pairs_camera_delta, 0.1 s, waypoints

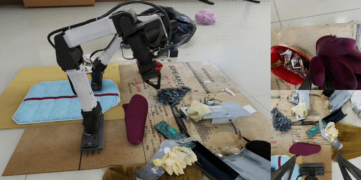R 74 -40 752, 42 73 54, 8 56 -82, 92. L 185 -274 1411, 5 65 76, 100 -6 -2, 18. Camera 687, 0 -84 -54

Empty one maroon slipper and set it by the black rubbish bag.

R: position x=+0 y=+0 z=+0 | L: position x=-10 y=-32 z=+44 rotation rx=+8.4 ry=-0.8 rz=+2.8 grip=-18
